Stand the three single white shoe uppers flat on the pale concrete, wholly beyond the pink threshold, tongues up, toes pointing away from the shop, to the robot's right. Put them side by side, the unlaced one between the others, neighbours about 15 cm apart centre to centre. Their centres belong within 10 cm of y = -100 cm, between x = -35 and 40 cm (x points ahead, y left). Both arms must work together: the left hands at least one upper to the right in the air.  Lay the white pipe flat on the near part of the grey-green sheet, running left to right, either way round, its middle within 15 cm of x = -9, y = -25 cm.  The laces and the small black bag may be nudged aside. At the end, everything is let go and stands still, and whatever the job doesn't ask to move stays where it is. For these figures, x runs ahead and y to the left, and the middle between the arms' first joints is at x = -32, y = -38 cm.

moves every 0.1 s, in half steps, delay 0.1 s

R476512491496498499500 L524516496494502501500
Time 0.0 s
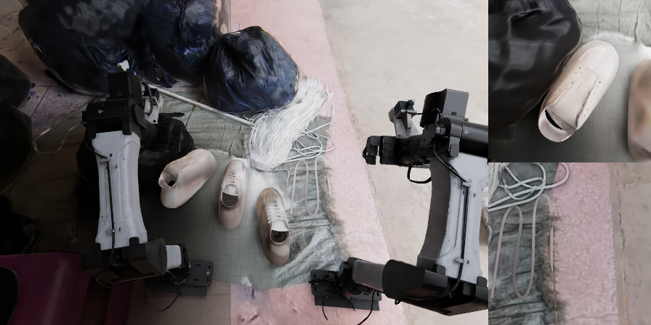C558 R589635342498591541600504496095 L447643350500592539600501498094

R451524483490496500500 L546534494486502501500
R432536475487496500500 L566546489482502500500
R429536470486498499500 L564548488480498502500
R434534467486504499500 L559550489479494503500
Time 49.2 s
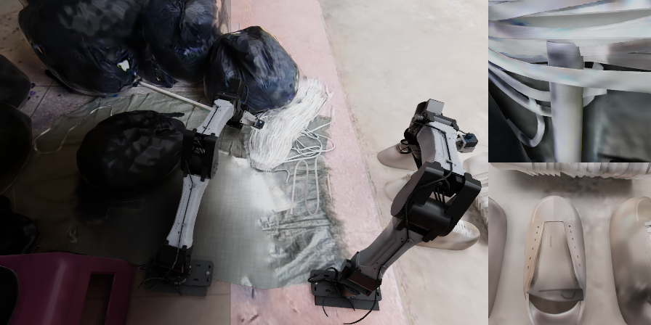C558 R650667353561579494495496400094 L497713431517586548462551422042

R494490513509494515500 L510524498497500500493
R493492518510494510500 L511526499496500502493
R495490522511496506500 L512526502497500500492
R498488522513496503500 L512526502496500502495
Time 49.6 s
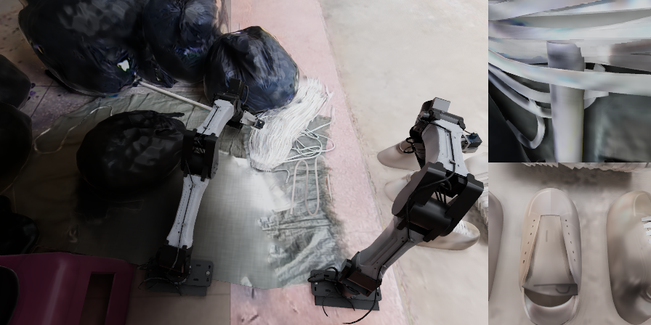C558 R649667352556582493497493400094 L497713432517586549462551423034

R499486523513496503500 L510528498496500502492
R499486520513496503500 L510528498494500501495
R502486517513498500500 L509528495493500502492
R502490510508500499500 L511528496493500502494
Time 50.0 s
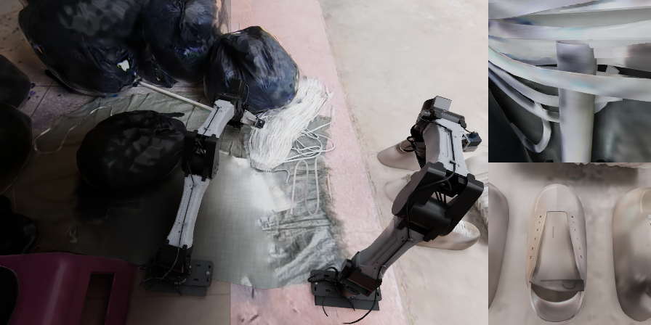C558 R649667354554584497498497400094 L497714433517585549463552423024

R502492504 L509528492493500502492
R502492501 L507528488493500502495
R503492500 L507526485493500502500
R501492498 L507526488493500502500
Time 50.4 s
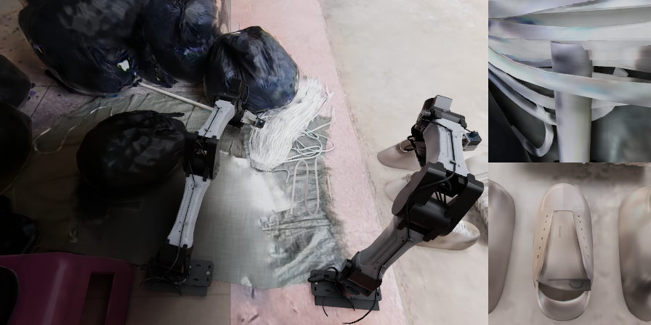C558 R649667355554584498498498400094 L498714434517585549463552423017

R501492498 L506526487493500502500
R501492498 L507526485493500502500
R501492498 L507526485493500502500
R498494499 L507526485493500502500
R500496497 L507526485493500502500
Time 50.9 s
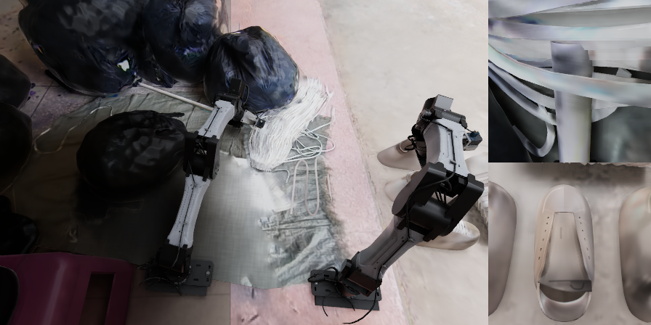C558 R649666355554584498498499400094 L498714434518585550463552423017

R500496497 L507526485492500504500
L507526485492502504500
L507526485492502504500
L506524487493502502500
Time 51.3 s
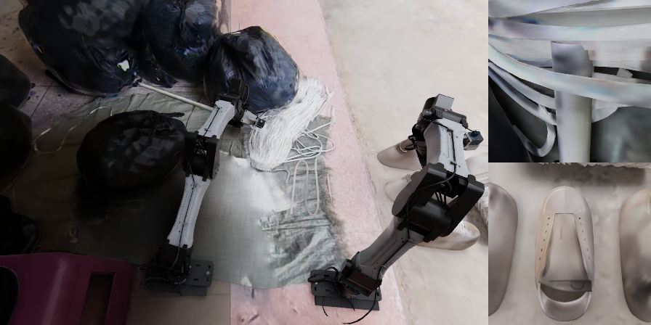C558 R649665355555584499498500400094 L498714434517585550463552423017

L507524488493502502500
L507524488493502502500
L506522489493502502500
L505522488494502501500
L505522488
L505522488
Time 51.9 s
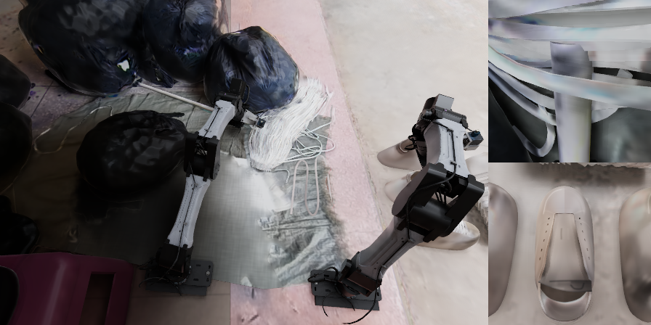C558 R649665355555584499498500400094 L498714434517585550463552423017

L506524487494502501500
L506524487493502502500
L506524487493502502500
L505524488493502502483
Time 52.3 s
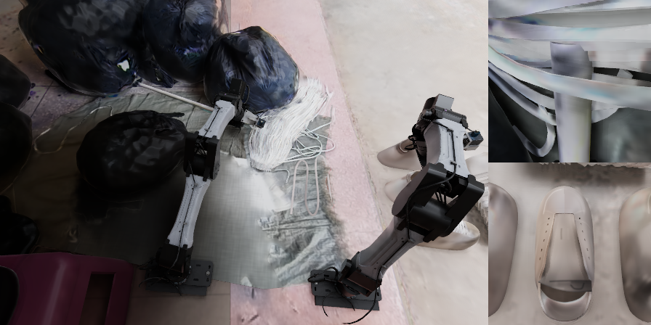C558 R649665355555584499498500400094 L498714434517585550463552423017

L506522489494502501483
L505522488494502501485
L505522488494502501485
L505522488494502501485
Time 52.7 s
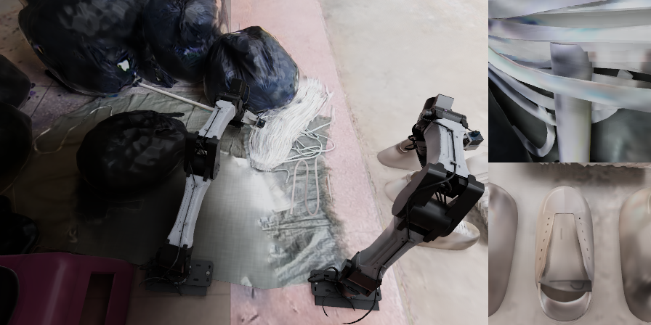C558 R649665355555584499498500400094 L498714434516585550463552423016

L505522488494502501490
L505522488494502501490
L506524487494502501490
L506524487493502499490
L504524485493502499490
L505522488494502501490
L505522488494502501490
L505522488494502501490
L506524487493502499490
L505524488493502499490
L505524488494502501490
L505522488494502501490
L505522488494502501490
L506524487494502501490
L506502487494502501490
L504480485
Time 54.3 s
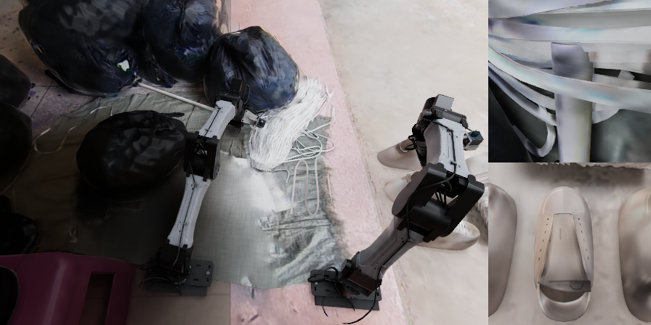C558 R649665355555584498498499400094 L498714434516585550464552423016

L501474480492500501490
L497470472489498501490
L491464461486496501490
L486456457486494501490
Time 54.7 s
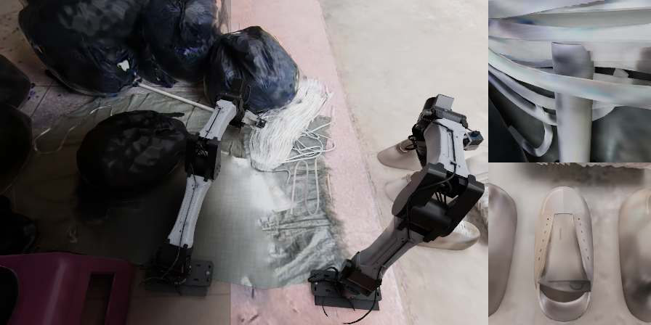C558 R649665355555584498498499400094 L498714433515587547463549421016

L489436441483494499490
L493416427480494499490
L516394417485496496490
L542372418494498492490
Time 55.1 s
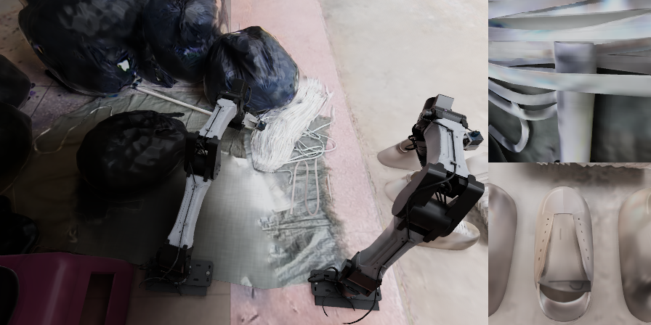C558 R649665355555584498498499400094 L497714425512591539463541416016

L542374446505498488490
L550364464514498486490
L549362478521498484490
L545358480524496486490
